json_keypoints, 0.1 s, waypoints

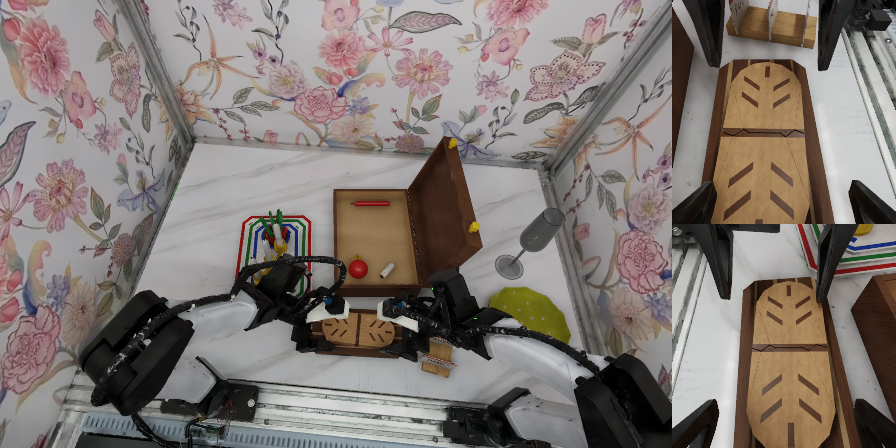R 170 -61 69, 2 78 -63, 100 -3 -1, 90. L 164 53 60, -8 -81 -59, -100 4 8, 88. Camera -101 41 899, 54 4 -84, 9 -100 2
{"right": {"points": [168.3, -154.2, 144.4, 115.7, -59.2, 69.5, 225.2, -63.0, 68.0]}, "left": {"points": [173.0, 149.9, 129.9, 109.6, 55.1, 64.0, 217.6, 51.1, 55.1]}}

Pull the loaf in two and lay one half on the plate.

{"right": {"points": [168.3, -154.4, 144.2, 115.5, -59.5, 69.1, 225.5, -62.9, 68.2]}, "left": {"points": [178.5, 147.6, 136.1, 119.4, 50.3, 69.6, 228.7, 46.4, 68.0]}}
